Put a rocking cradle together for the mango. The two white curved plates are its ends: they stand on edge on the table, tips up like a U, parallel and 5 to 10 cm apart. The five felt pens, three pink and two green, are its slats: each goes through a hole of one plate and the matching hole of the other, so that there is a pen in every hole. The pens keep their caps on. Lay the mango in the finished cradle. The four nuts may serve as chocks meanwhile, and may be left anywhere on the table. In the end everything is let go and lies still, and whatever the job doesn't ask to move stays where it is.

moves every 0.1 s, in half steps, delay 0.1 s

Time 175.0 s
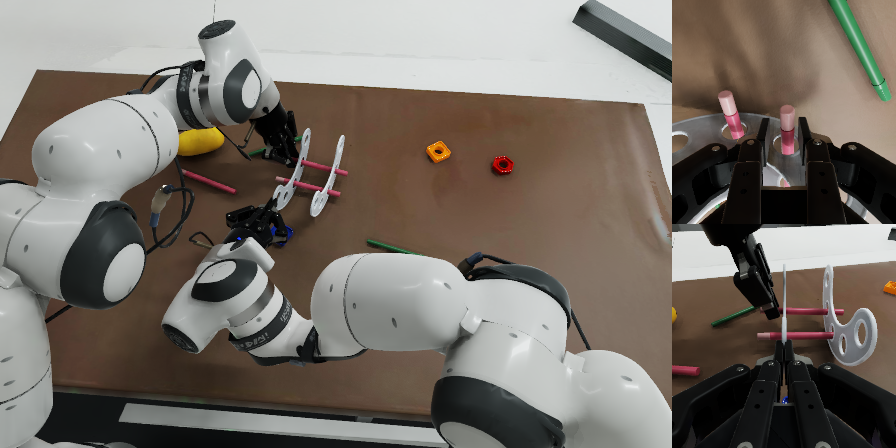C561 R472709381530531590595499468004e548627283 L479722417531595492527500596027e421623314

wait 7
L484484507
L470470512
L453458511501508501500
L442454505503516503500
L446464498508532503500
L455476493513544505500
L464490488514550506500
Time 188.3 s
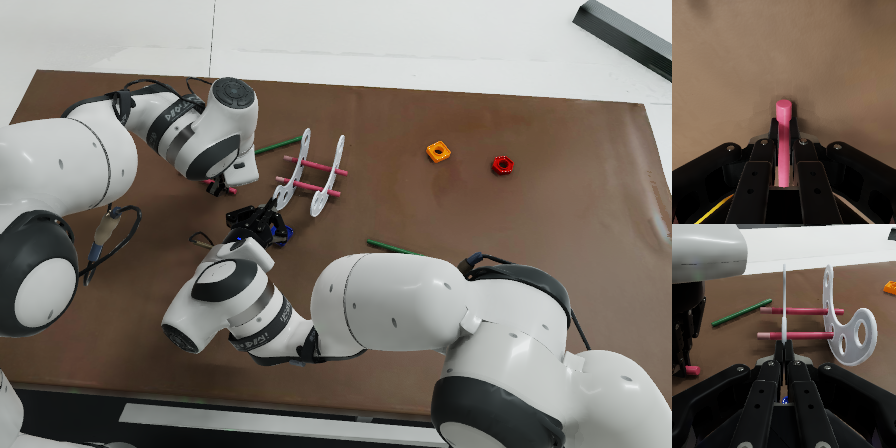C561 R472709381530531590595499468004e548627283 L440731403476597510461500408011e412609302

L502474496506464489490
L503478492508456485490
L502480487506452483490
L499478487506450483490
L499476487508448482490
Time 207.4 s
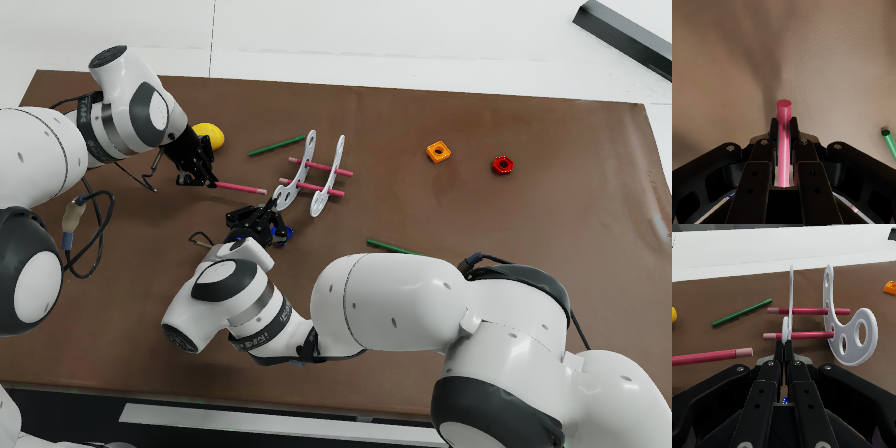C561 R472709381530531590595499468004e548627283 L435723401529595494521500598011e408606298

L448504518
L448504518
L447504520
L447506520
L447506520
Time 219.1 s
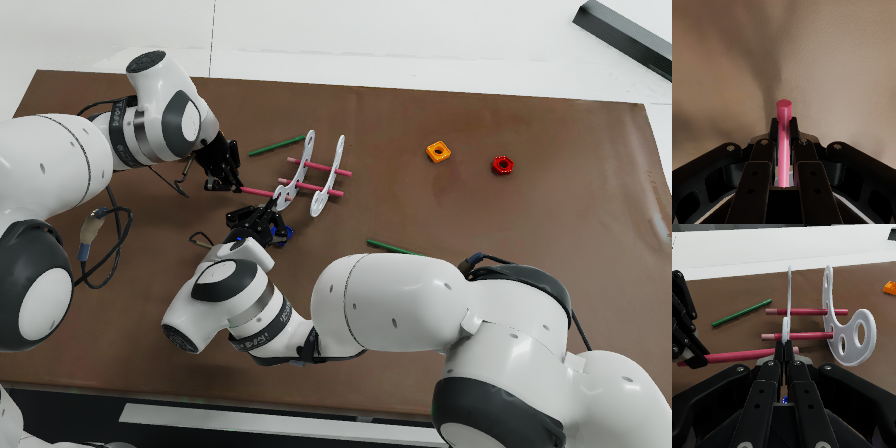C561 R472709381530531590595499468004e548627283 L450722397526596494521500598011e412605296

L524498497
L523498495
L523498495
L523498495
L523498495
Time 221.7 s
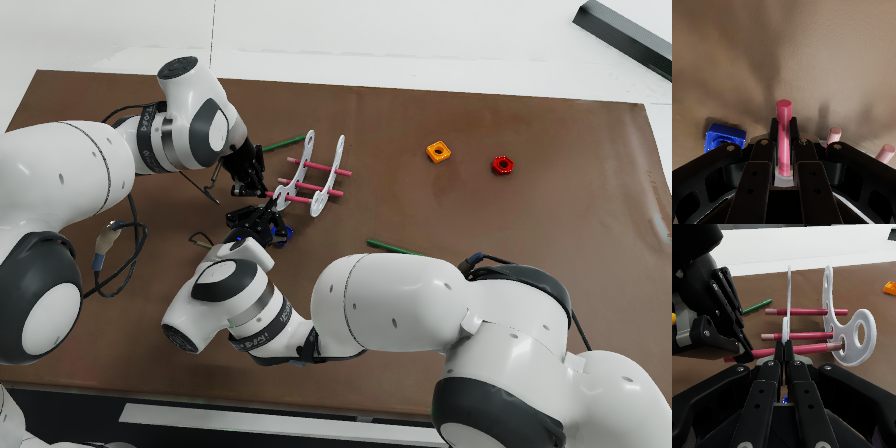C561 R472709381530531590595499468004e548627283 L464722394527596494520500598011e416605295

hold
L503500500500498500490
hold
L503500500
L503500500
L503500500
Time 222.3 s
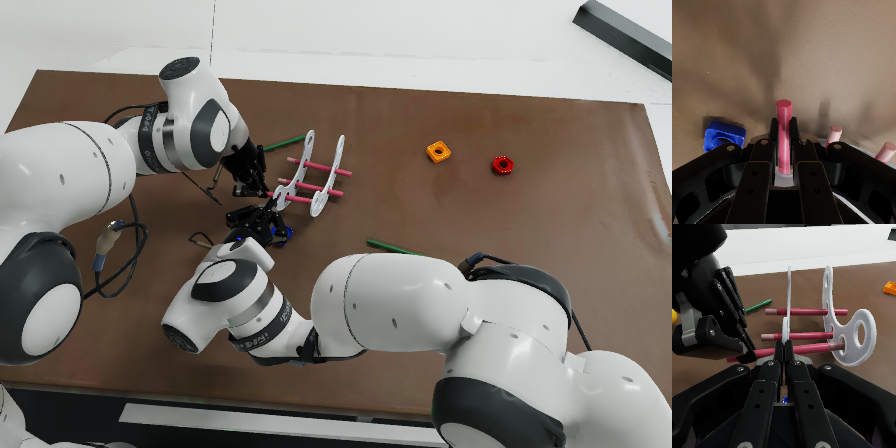C561 R472709381530531590595499468004e548627283 L465722394527596495520500598011e416605295

L503500500
L504500499
L504500499
hold
L503500500
L503500500
hold
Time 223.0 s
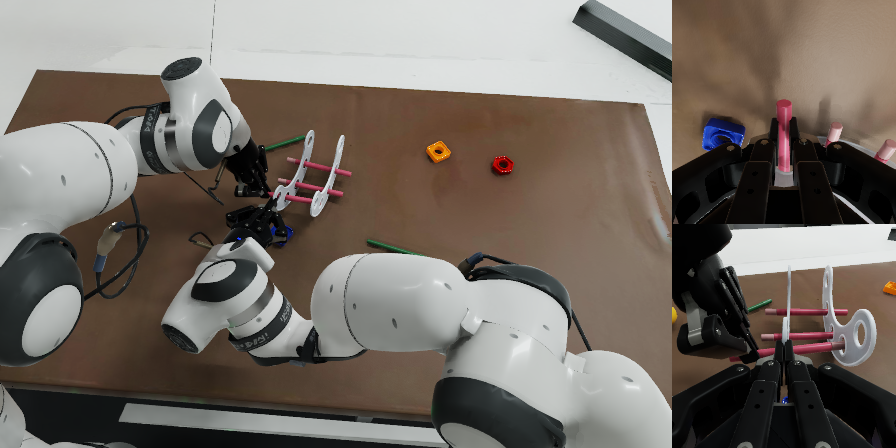C561 R472709381530531590595499468004e548627283 L465722394527596495519500598011e416605295

L503500500
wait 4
L503502500
L506502500
L510502499
L511502500
L511502500
L511502500
L511502500
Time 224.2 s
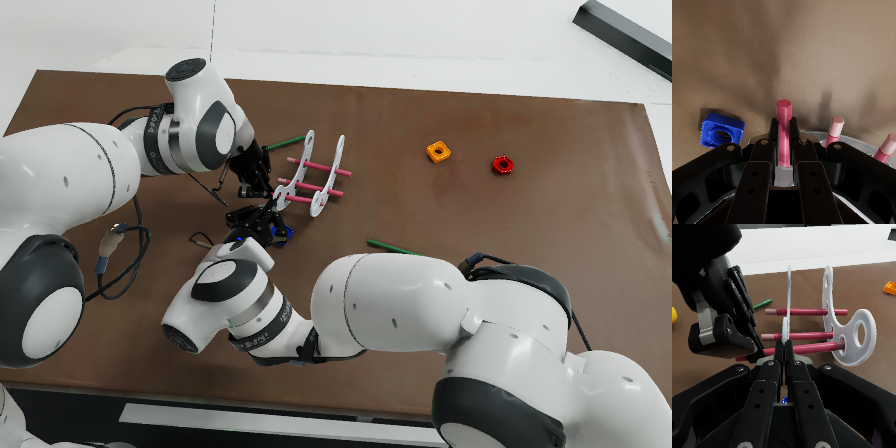C561 R472709381530531590595499468004e548627283 L467721393527596495519500598011e416605295

L511502500
L511502500
L513502499
L513502499
L513502499
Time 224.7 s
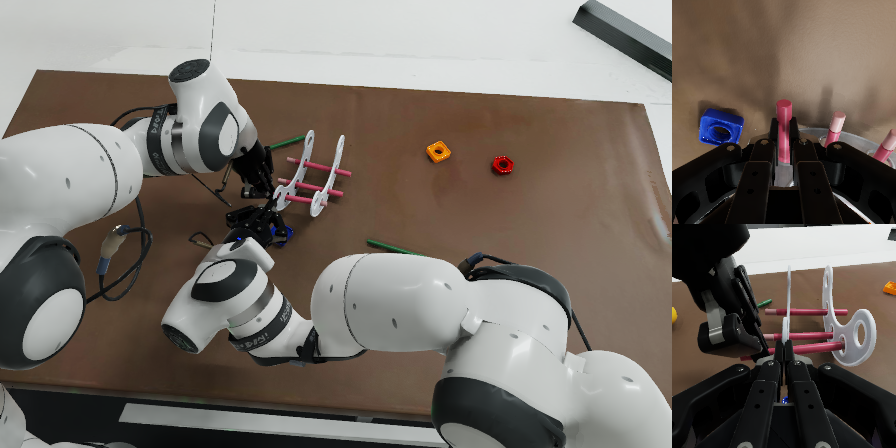C561 R472709381530531590595499468004e548627283 L469721393527596495519500598011e417605295

L516502499
L516502499
L516502499
L513502499
L513502499
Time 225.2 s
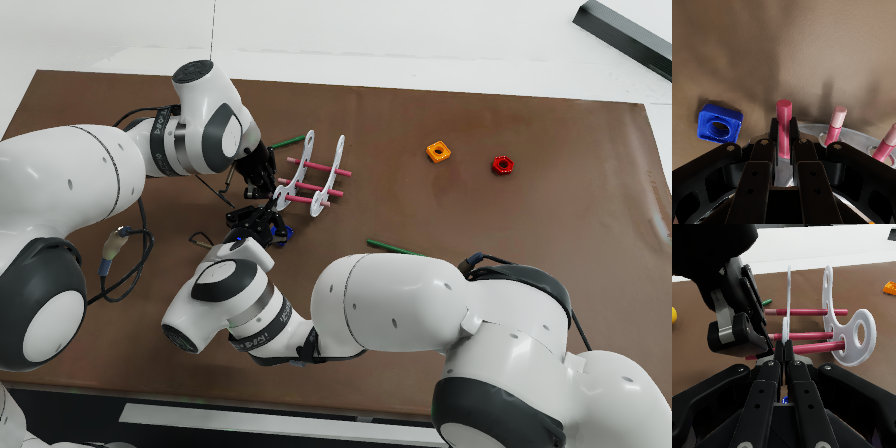C561 R472709381530531590595499468004e548627283 L470721393526596496519499598011e417605294

L513502499
L511502500
L510502499
L508502500
L508502500
L508502500
L508502500
L508502500
L508502500
L508502500
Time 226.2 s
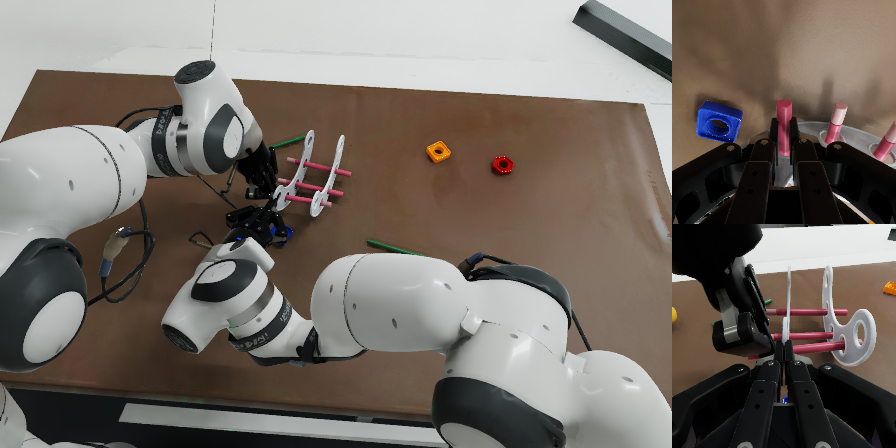C561 R472709381530531590595499468004e548627283 L471721393526596496519499598011e417605294

L506504500
L504504502
L503504500
L503504500
L503504500
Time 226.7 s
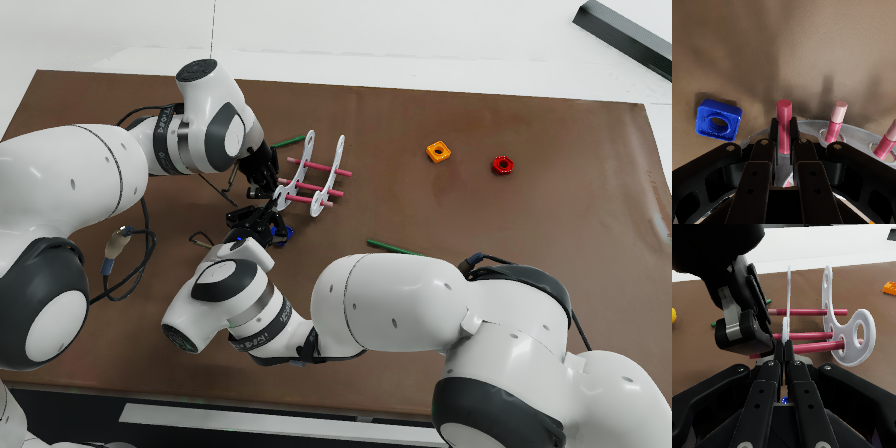C561 R472709381530531590595499468004e548627283 L471721393526596495519500598011e418605295

L503504500
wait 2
L501502499499498499516
L501502499499498499516
L501502499499498499516
L502502496499500499506
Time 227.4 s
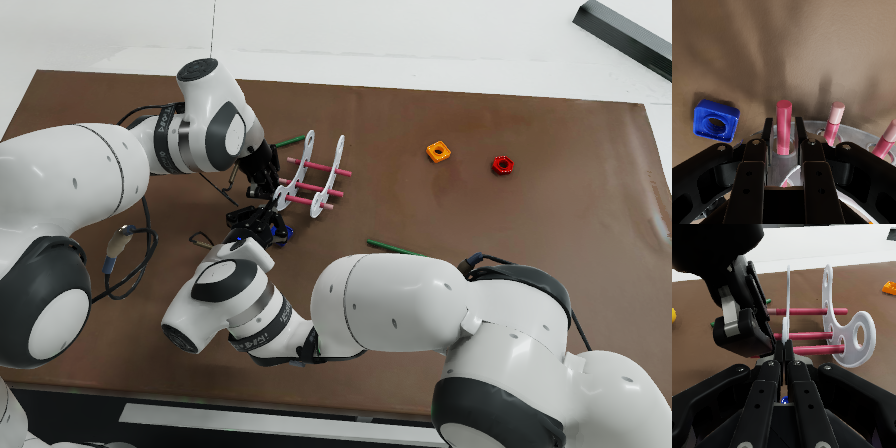C561 R472709381531531590595499468004e548627283 L471721393526596495519500598024e418606295

L502500493
L502498493
L502498493
L502498493
L502498493
L502498493
L502498493
L502498493
L502498493
L502498493
L502498493
L502498493
L502498493
L502498493
L502498493
L502498493
L502498493
L502498493
L502498493
L502498493
L489484497
L477472499
L460456516500496500500
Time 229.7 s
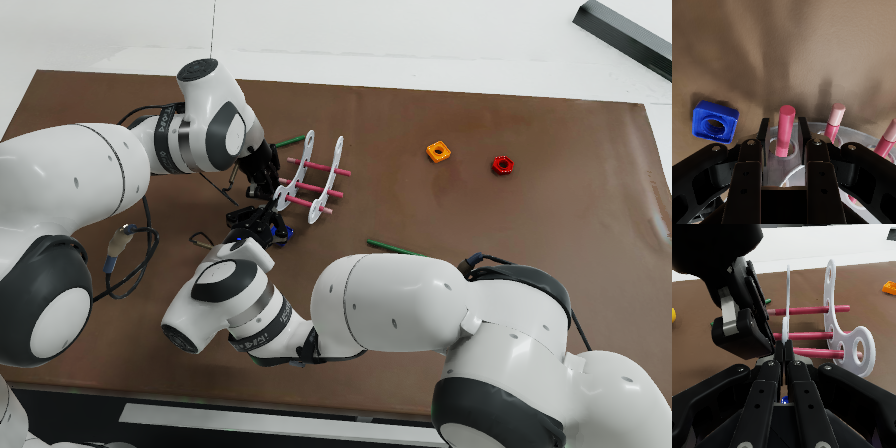C561 R472709381531531590595499468004e548627283 L471722393526596494519500598026e418606296

L442440535501492499500
L434440564504476502500
L429450588506464503500
L436470601504456504507
L444486607503454506507
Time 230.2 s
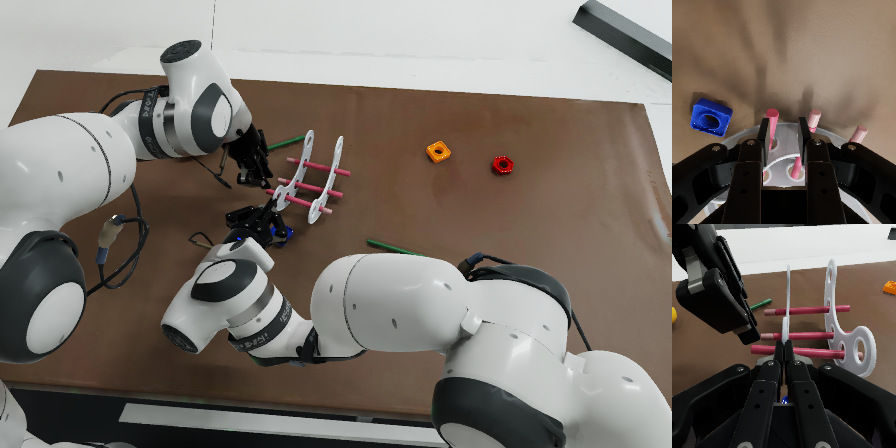C561 R472709381530531590595499468004e548627283 L467716398527596495511502599026e416606296

L451504614503452506506
L455514619503454506500
L461514599504466504500
L463512595506470503500
L465508588506472503500
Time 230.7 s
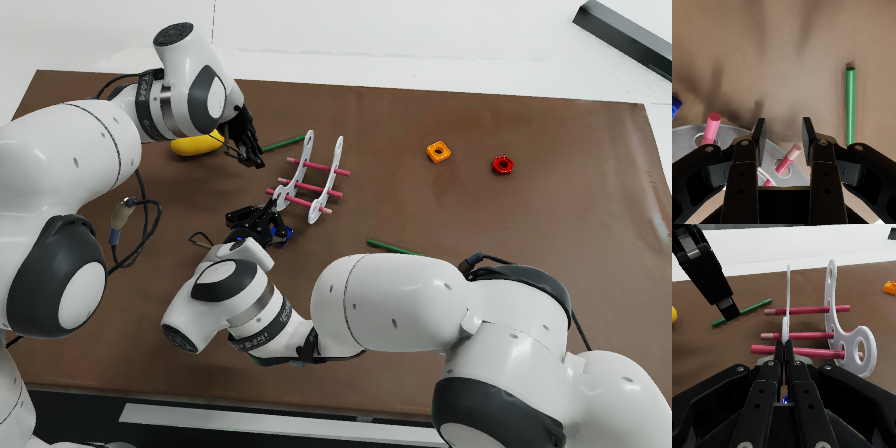C561 R472709381530531590595499468004e548627283 L461716413526597502481503598034e418610302

L465504585507472502500
L466502578508476503500
L468508568508482503500
L468510560508486503500
L469512554508488503500
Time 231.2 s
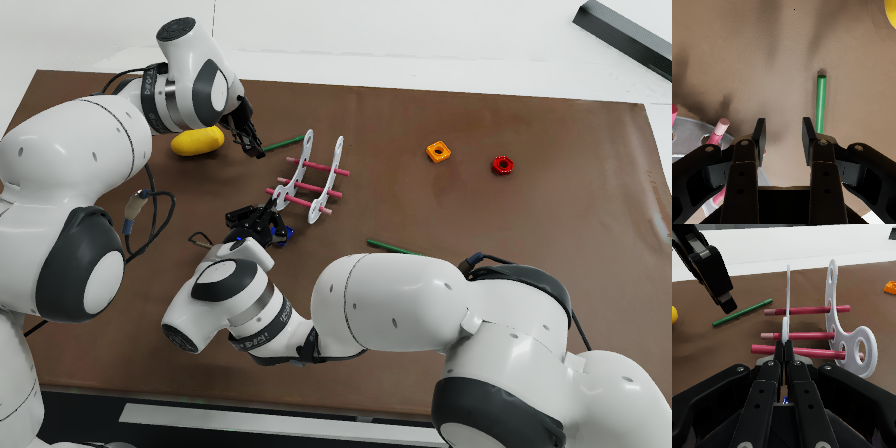C561 R472709381530531590595499469004e548627283 L460718421525597505468504595034e419615307

L467512550508490503500
L469510549507492502500
L469510549507492502500
L467508547508492503500
L467504544508494503500
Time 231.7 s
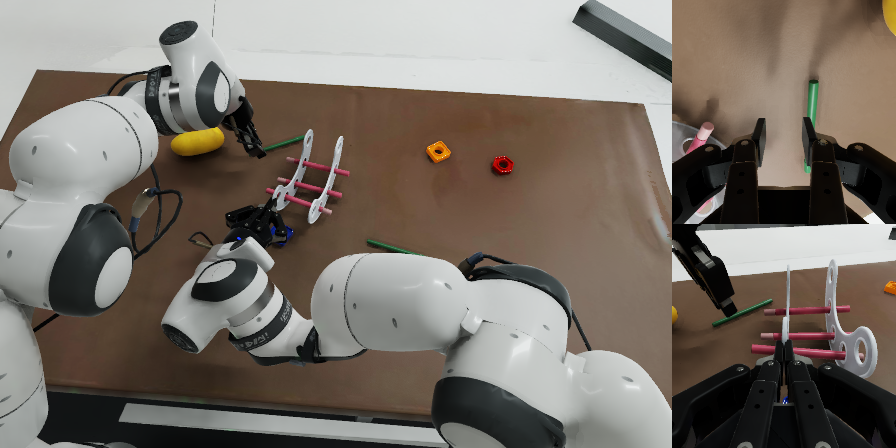C561 R472709381530531590595499469004e548627283 L460722424525597505464504593034e420617309

L469498540508494503500
L472494537508496503500
L471492536508496503500
L471492536508496503500
L469494534508496503500
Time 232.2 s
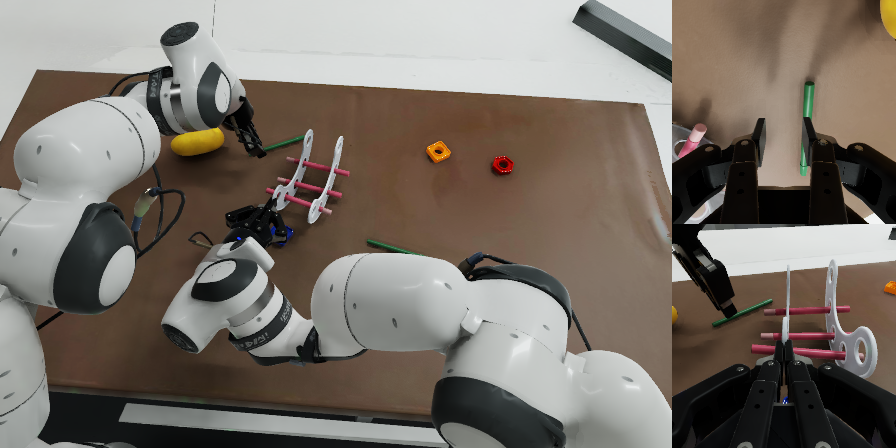C561 R472709381530531590595499469004e548627283 L459722425525597506463504593034e420618310

L475496529507498502500
L482498519
L493500510
hold
hold
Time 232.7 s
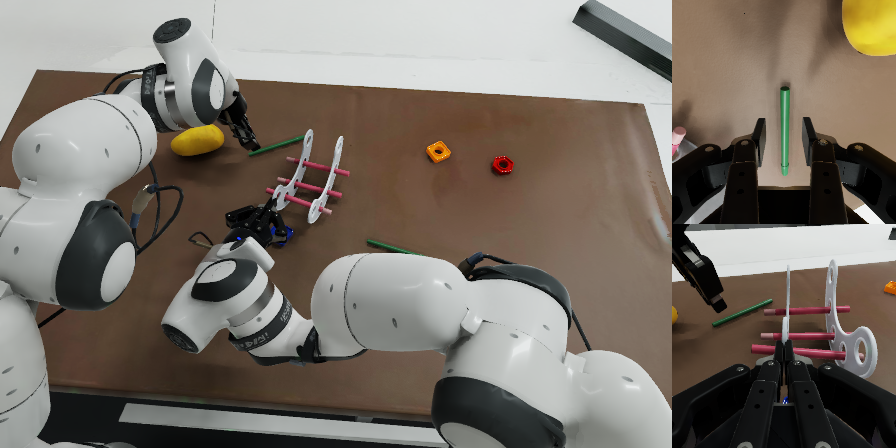C561 R472709381530531590595499469004e548627283 L456722429524597510460501592034e420619311

hold
hold
L500512497
L500522497
L500532497
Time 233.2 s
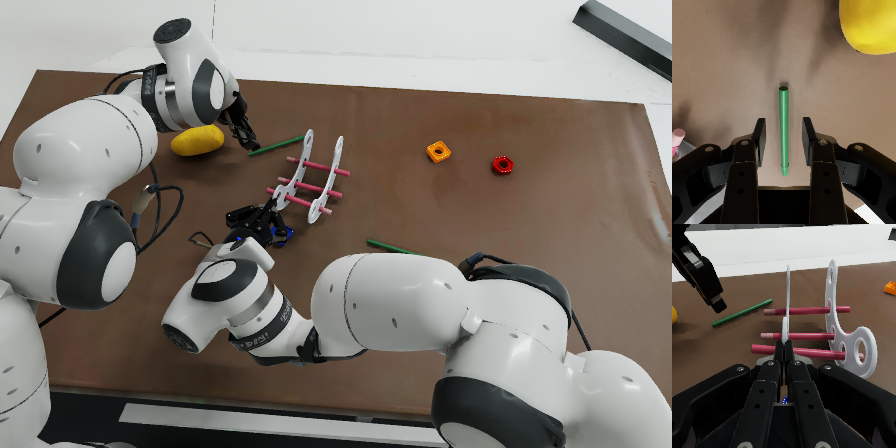C561 R472709381530531590595499469004e548627283 L456722429524597510462500592034e420619311

L502534496
L504530496
L506518495
L506514495
L506514495
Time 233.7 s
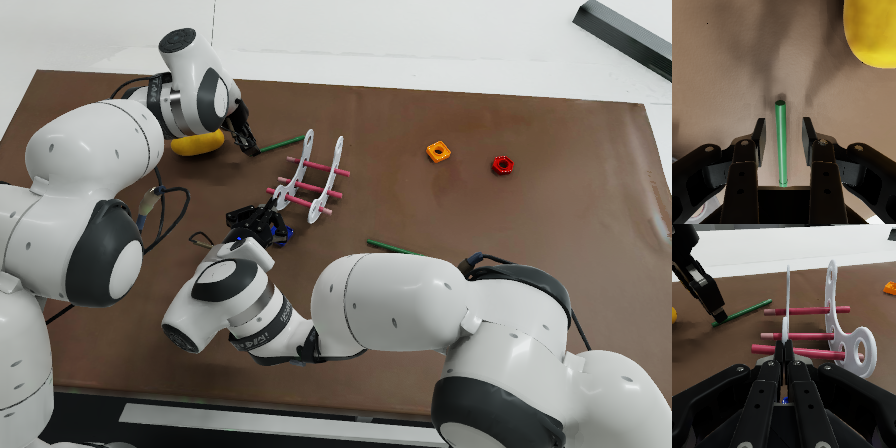C561 R472709381530531590595499468004e548627283 L455728430523597510462500593034e421621313

L506510495
L504510493
L504510493
L504508493
L506508492
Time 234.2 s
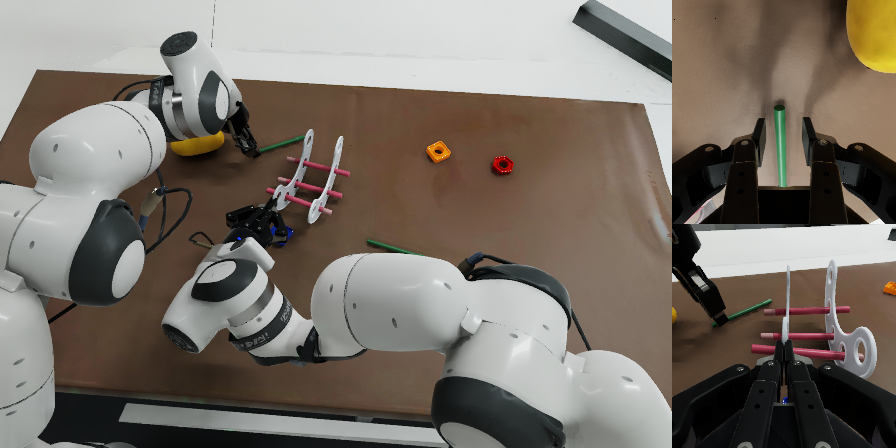C561 R472709381530531590595499468004e548627283 L455729430523597510462499593034e421622314

L506506492
L506506492
L506504492
L504502493
L504502493
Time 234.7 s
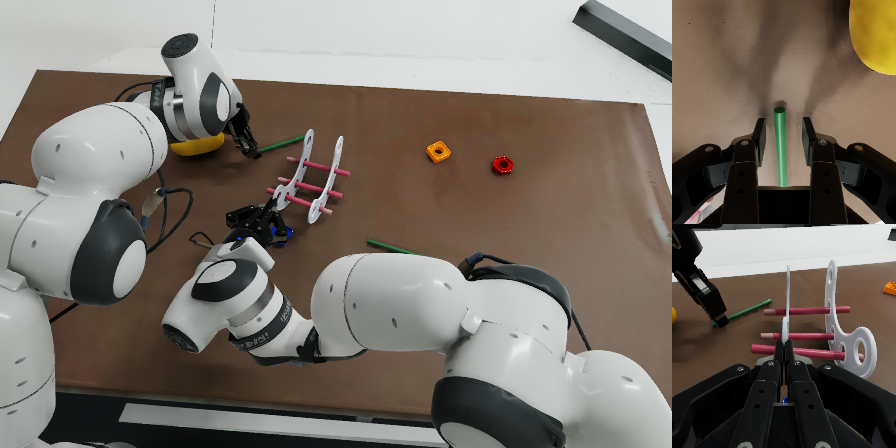C561 R472709381530531590595499468004e548627283 L455730430523597510462499593034e421622314

L504502493
L503502492
L502502493
L499502493
L497500494
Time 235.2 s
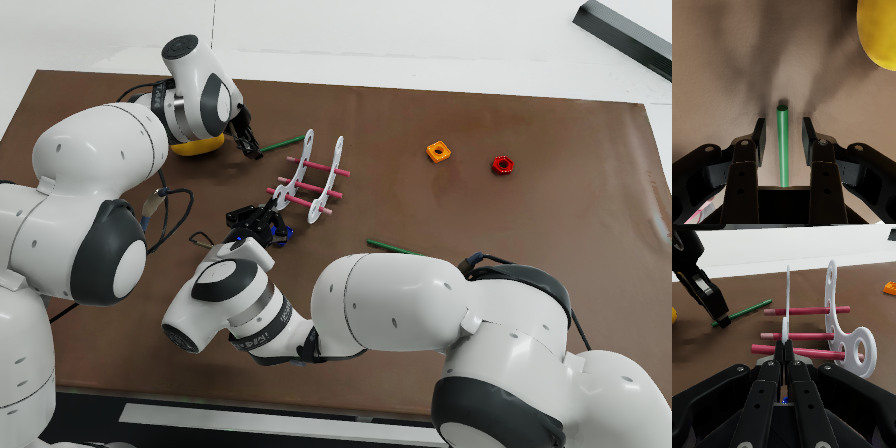C561 R472709381530531590595499468004e548627283 L456731429524597510462500592034e421622314

L497498494
L499496496
L499494496
L499494496
L499494496
L499494496
L499494496
L499496496
L500496497
hold
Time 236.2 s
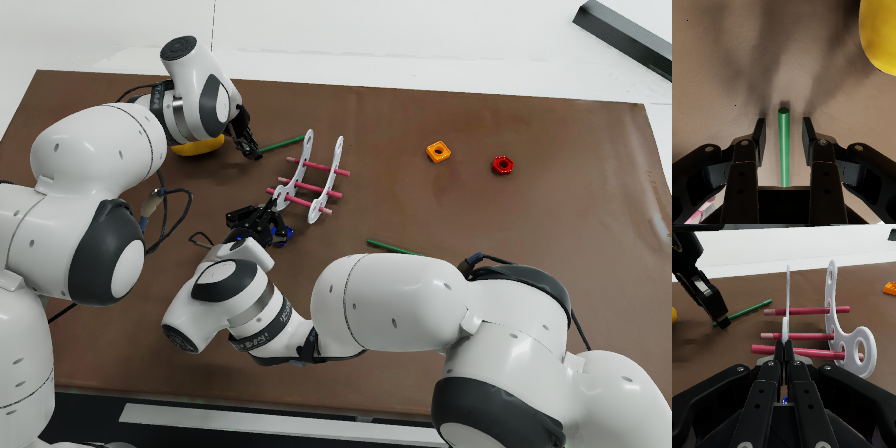C561 R472709381530531590595499469004e548627283 L456731429524597510462500592033e421622314

hold
hold
hold
L500502500499500501467
L500502500499500501467
L500502500499500501469
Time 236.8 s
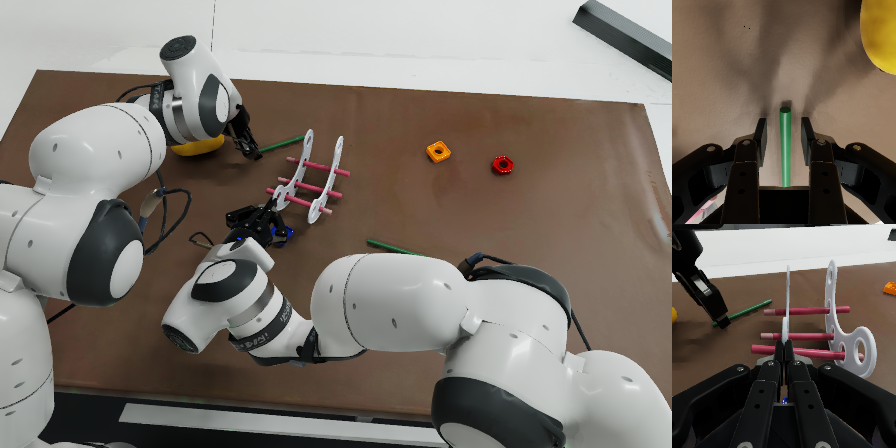C561 R472709381530531590595499468004e548627283 L456730429524596510462500592023e421622313

L500502500499500501485
L500502500499500501492
L500502500499500501492
L500502500500500500492
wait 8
L499484501500504500492
L499466501500508500492
L491452505500522500492
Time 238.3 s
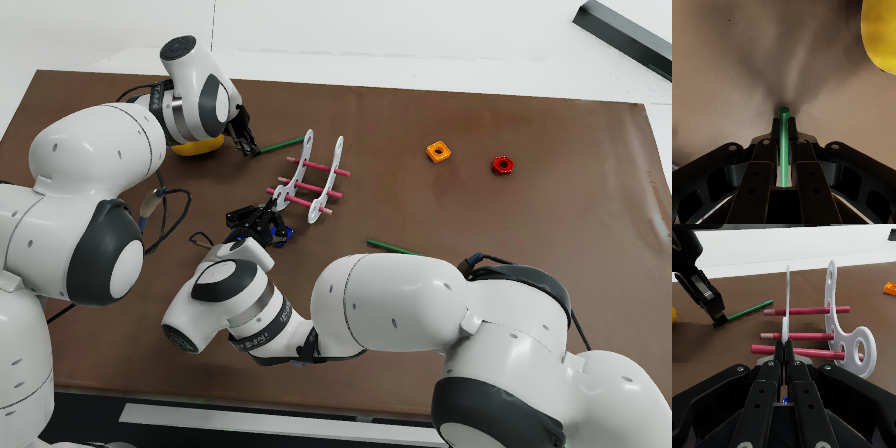C561 R472709381530531590595499468004e548627283 L456730428524597509462501593008e420622314

L484440512499536499492
L471438522500544497492
L462442530500548497492
L456452535502550496492
L456460541503550497492
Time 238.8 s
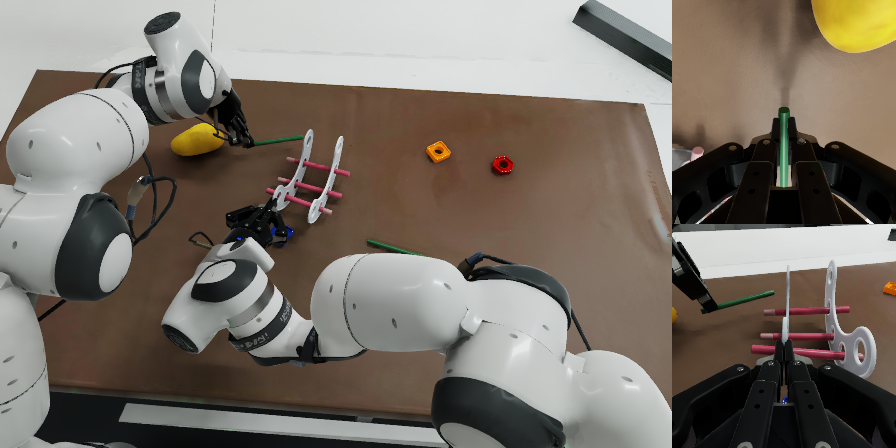C561 R472709381530531590595499468004e548627283 L453721428528596502485503599008e417621314

L459470547504550496492
L460478551504550496492
L470486550503550494492
L477490549504550493492
L502506540504536496492
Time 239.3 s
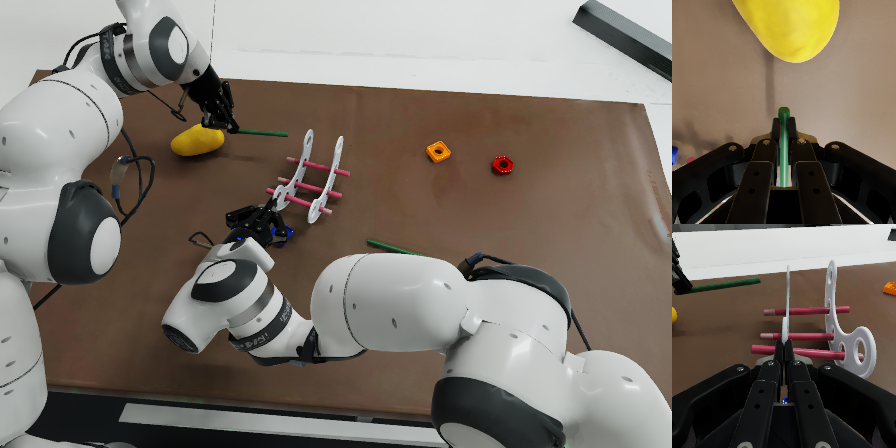C561 R472709381530531590595499468004e548627283 L446714431533594493514502599008e411625319

L519518529504522499492
L523522519504512502492
L525516512503508503492
L521508513504506504492
L519504515504506504492
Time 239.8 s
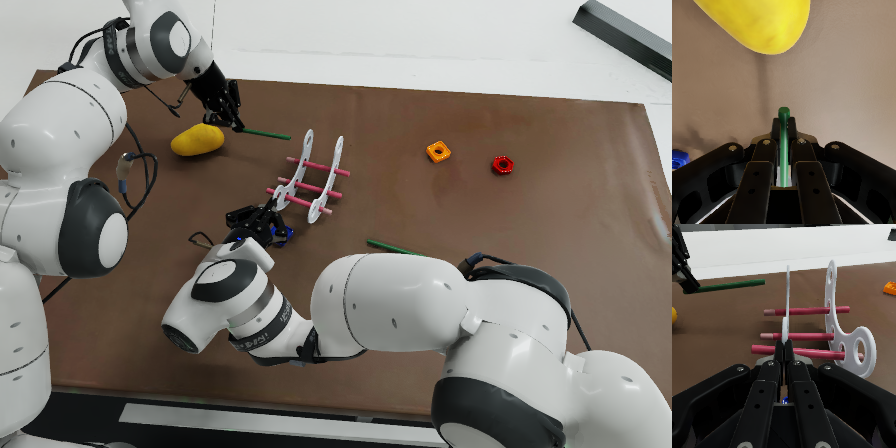C561 R472709381530531590595499468004e548627283 L449715433535593488529501596008e410631323

L517504515504504504492
L511506514503504506492
L509508516503502506492
L509508516503502506492
L509508516
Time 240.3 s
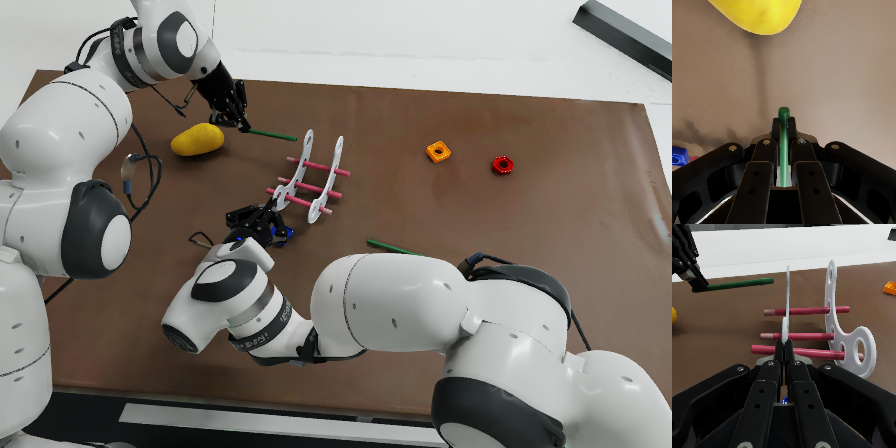C561 R472709381530531590595499468004e548627283 L452714432535593488530501595008e411631323

L508508514
L507508516
L504506516
L502506517
L502506517
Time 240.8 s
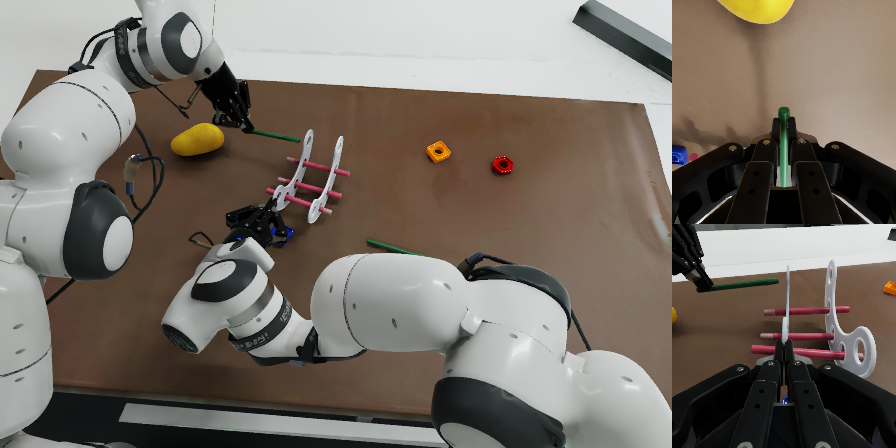C561 R472709381530531590595499468004e548627283 L454714432535593488531501595008e412631323

L502506517
L502506517
L499508517
L499508517
L499506517
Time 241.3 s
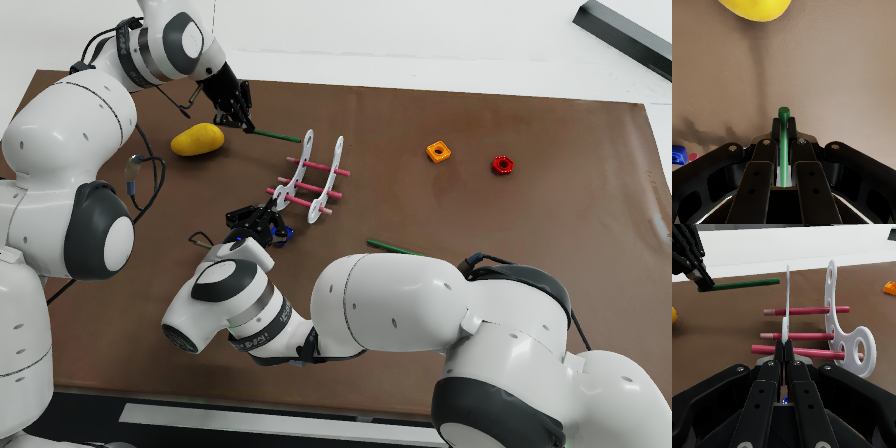C561 R472709381530531590595499468004e548627283 L454714432535593488532501595008e412631323

L501506513
L500504508
L498502504
hold
hold
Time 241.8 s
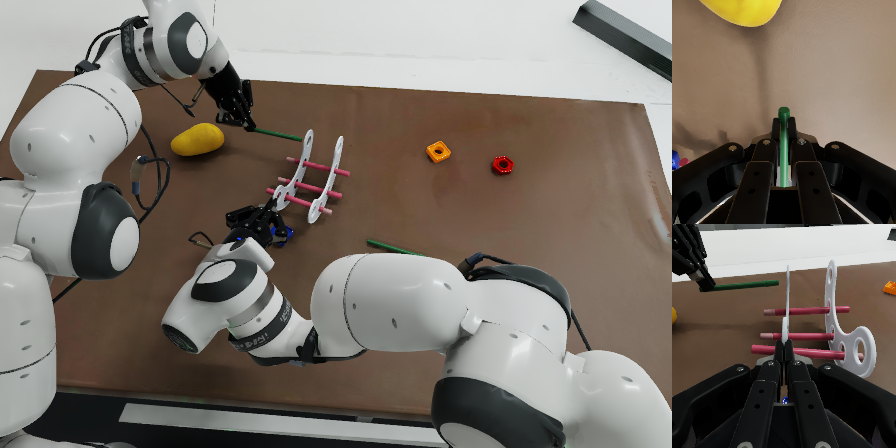C561 R472709381530531590595499468004e548627283 L455715434533594489531500595008e413634324

L497498497
L497498497
L497498497
L499498496
L499498496
L499498496
L499498496
L500498494
L500496494
L502496493500502500492
L504496493
L504496493
L507496493
L507496493
L510496493
L510496493
L510496493
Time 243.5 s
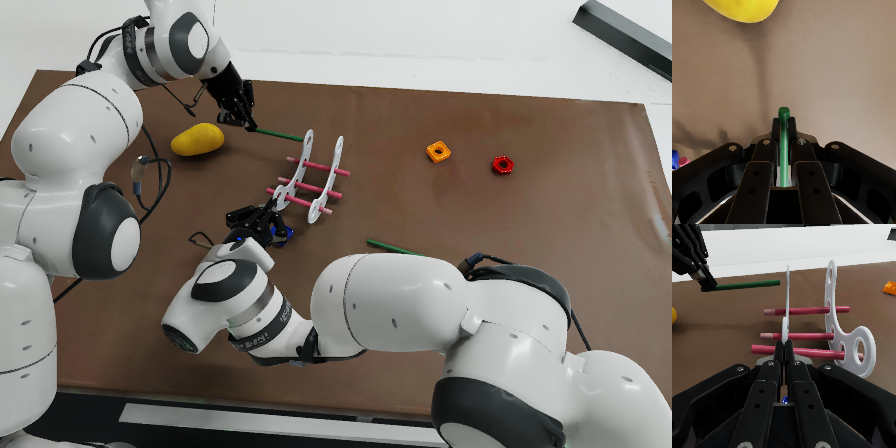C561 R472709381530531590595499468004e548627283 L455715434533594489531500595008e413634324

L509496495
L509496495500502497492
L507496493
L506496495
L506496495
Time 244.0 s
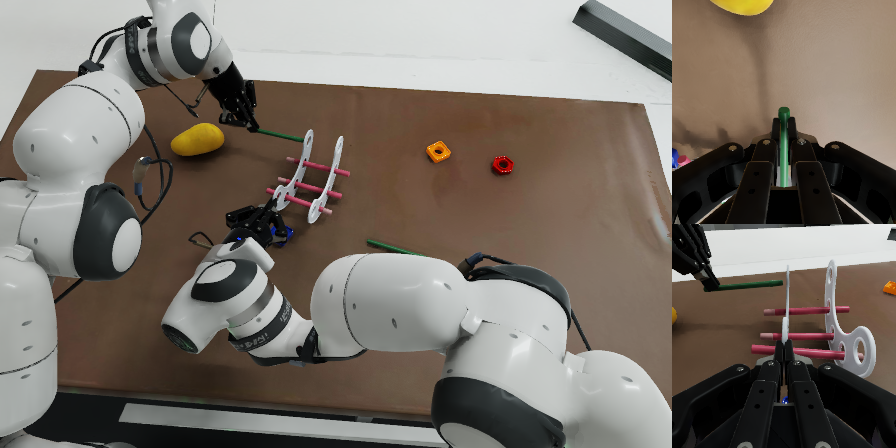C561 R472709381530531590595499468004e548627283 L457715433533594488532500595008e414634324

L507496493
L509496495
L510496493
L509496495
L507496493
L506498495
L506498495
L506500495
L506500495
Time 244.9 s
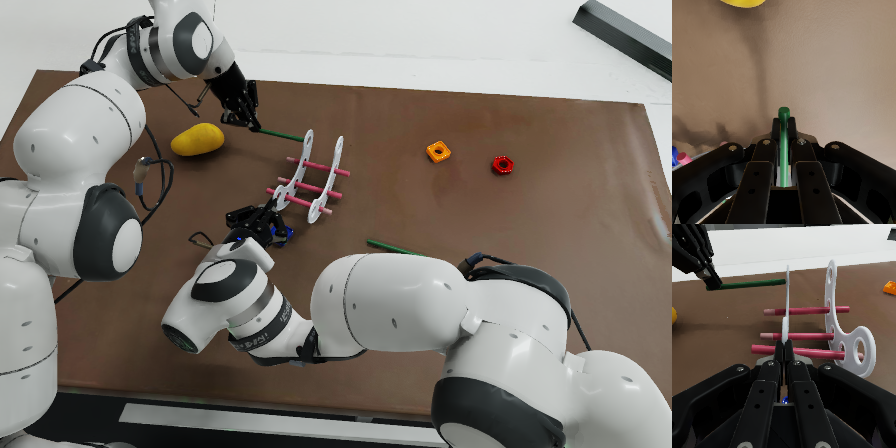C561 R472709381530531590595499468004e548627283 L458715433533594488532500595008e414634324

L506500495
L506500495
L506500495
L504500496
L504498496
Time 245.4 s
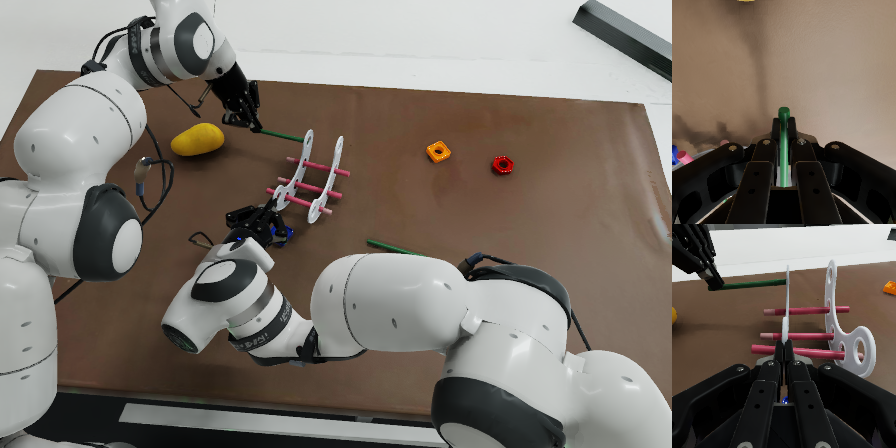C561 R472709381530531590595499468004e548627283 L458715433533593488533500594008e414633324

L504498499
L504500502
L504500502
L507500502
L507500502
L507500502
L507500502
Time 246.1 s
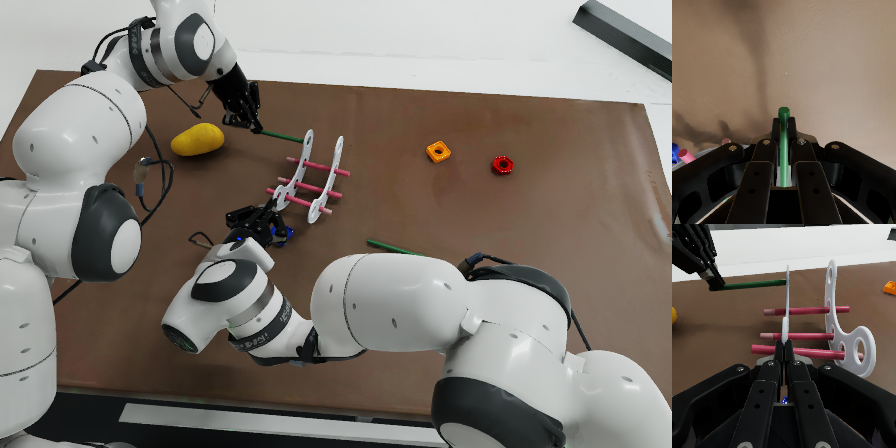C561 R472709381530531590595499468004e548627283 L459715432533593488533500594008e414633323

L504500502
L503500503
hold
hold
hold
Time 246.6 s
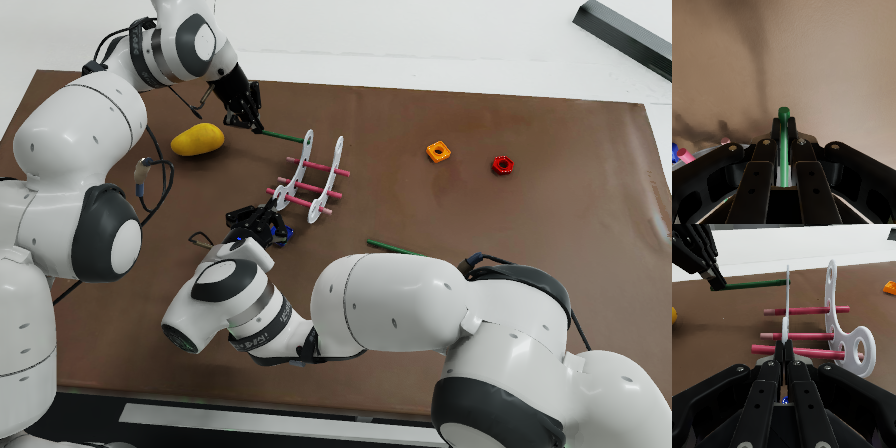C561 R472709381530531590595499468004e548627283 L459715432534593488533500594008e414633323

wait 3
L504500499
L510498496
L516498496500502500492
L520498495
L521498494
L521498494499502499492
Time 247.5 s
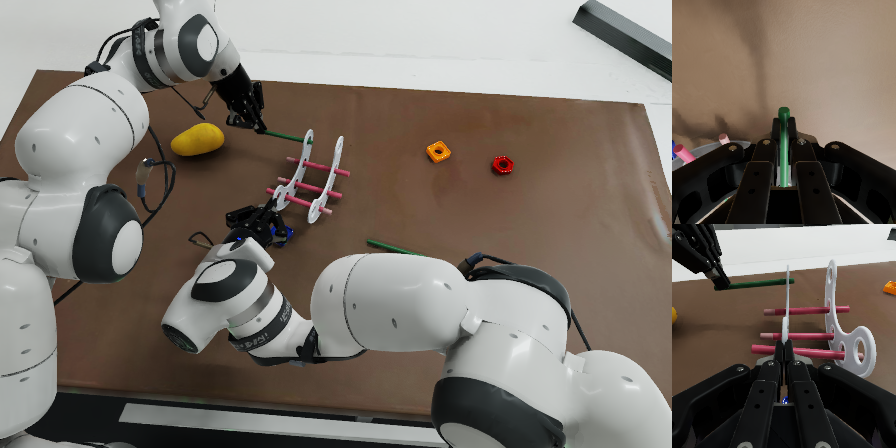C561 R472709381530531590595499468004e548627283 L461714432534593488533500594008e415633323

L521498494
L520498495
L520498495
L520498495
L521498494500502500492
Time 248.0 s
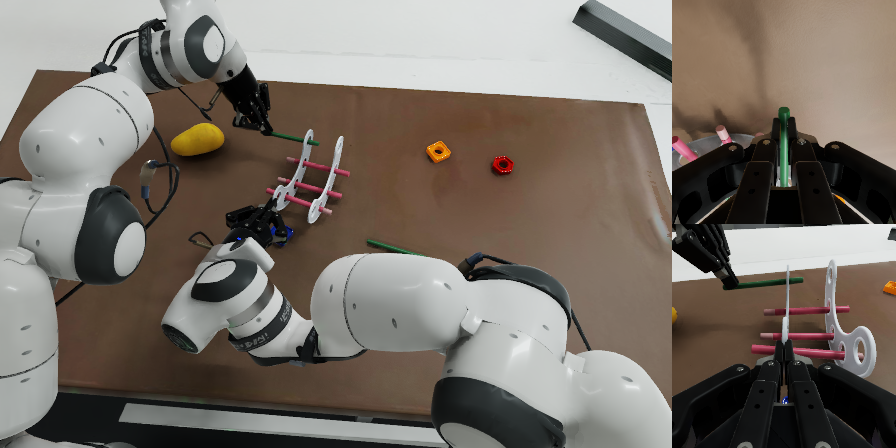C561 R472709381530531590595499468004e548627283 L465714430535593487533500594008e416633323

L523498495
L521498496500502497492
L520498495
L520498495
L519498494
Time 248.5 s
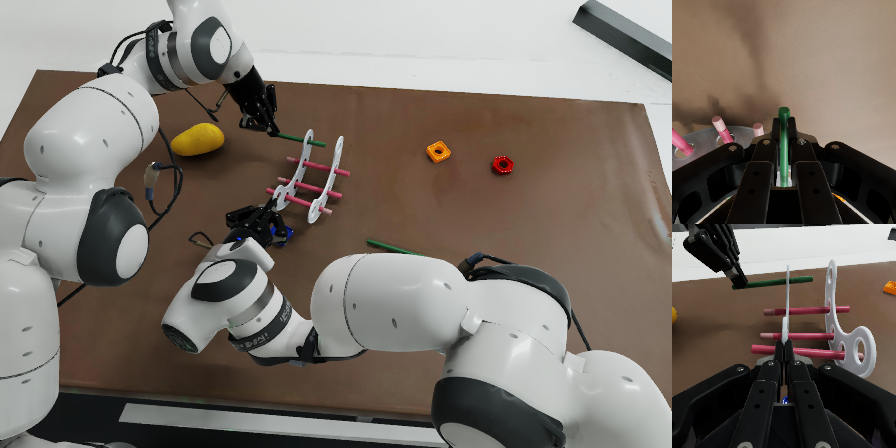C561 R472709381530531590595499468004e548627283 L469714429536592487534500594008e417633323

L520498495500502500492
L520498492
L519498494
L517496495499502499492
L513496496
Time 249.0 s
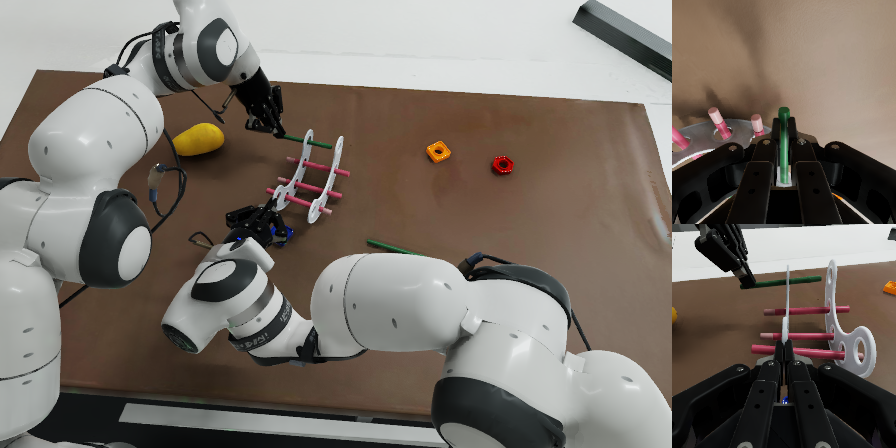C561 R472709381530531590595499468004e548627283 L472714428536592487535500594008e418633322

L511496498
L509498497
L509498497
L509498497
L507498499
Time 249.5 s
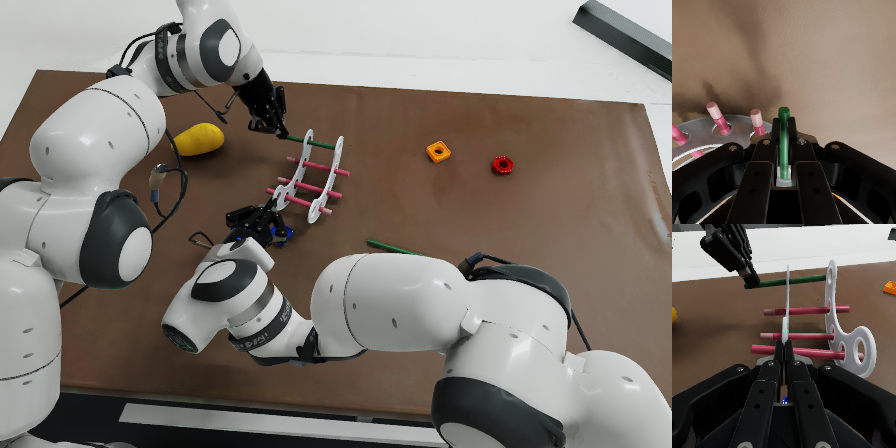C561 R472709381530531590595499468004e548627283 L474714428536592486535500594008e418633322

L507498499
L506498500
L506498500
L506498500
L506498500
L506498500
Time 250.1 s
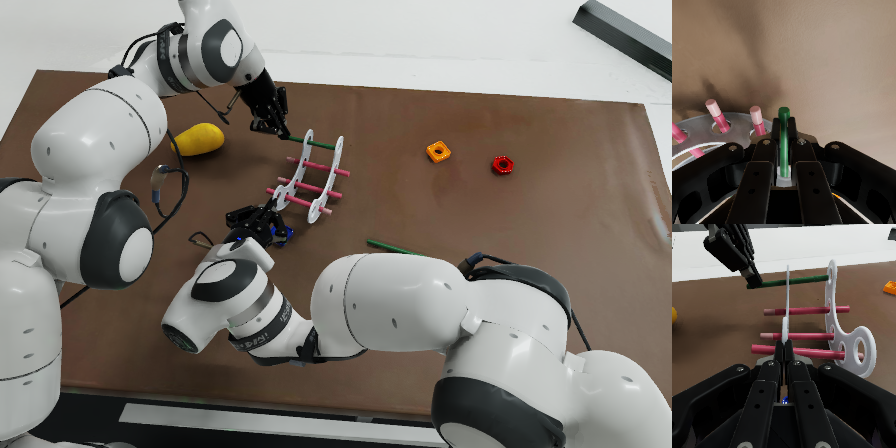C561 R472709381530531590595499468004e548627283 L475714427537592486535500594008e419633322

L506498500
L503498500
L503498500
hold
L501498501501502499492
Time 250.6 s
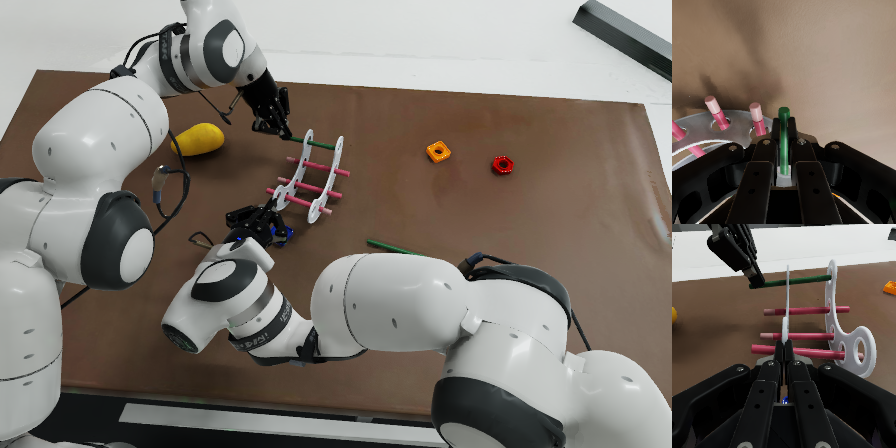C561 R472709381530531590595499468004e548627283 L476713427537592486535500594008e419632322

L503498500
hold
hold
L501500501
L503500500
hold
hold
L503500500
L503500500
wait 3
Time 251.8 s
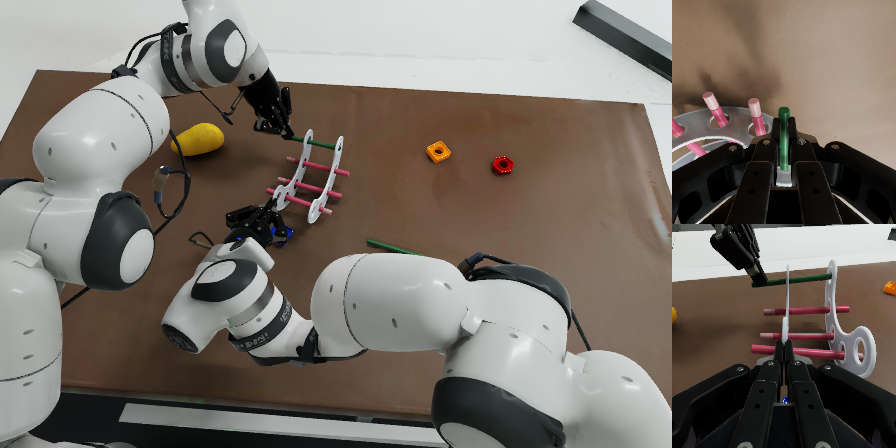C561 R472709381530531590595499468004e548627283 L477713427537592486536500593008e419632322

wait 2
L501502499
L506502497
L507500496
L510500496
L510500496
L509500495
L509500495
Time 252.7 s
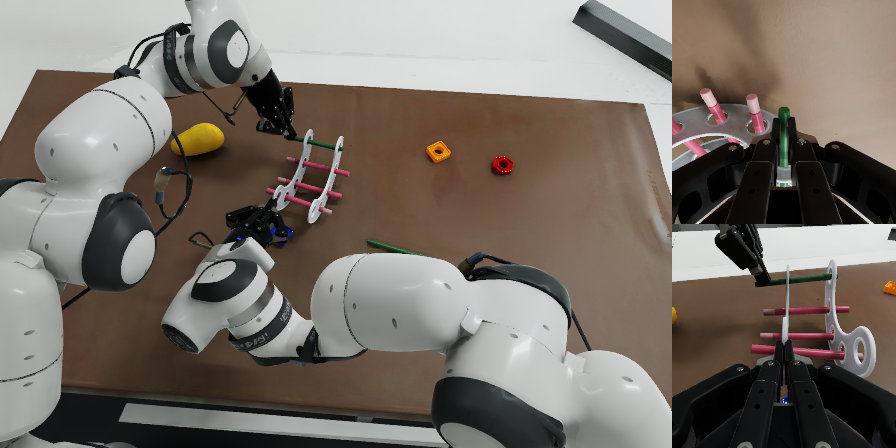C561 R472709381530531590595499468004e548627283 L478713426537592486537499593008e420632322

L509500495
L509500495
L509498495
L509498495
L509498495
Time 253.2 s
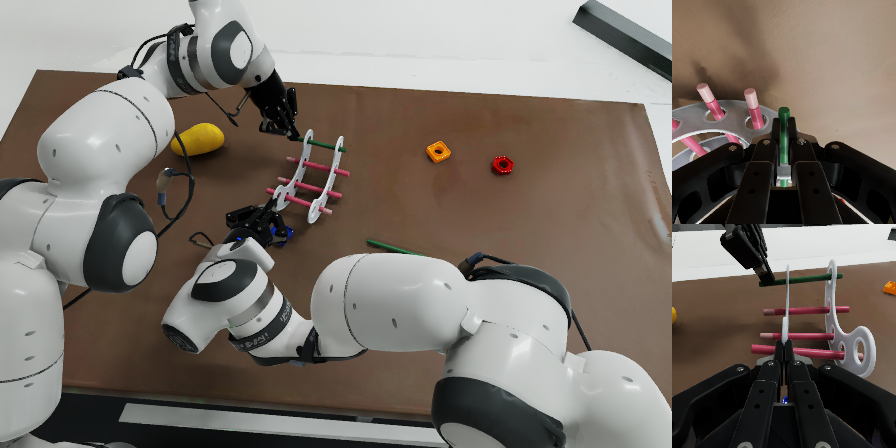C561 R472709381530531590595499468004e548627283 L480713426537592486537499593008e420632322

L509498495
L510498493
L510498493
L510500493497494500492
L507500493497494500492
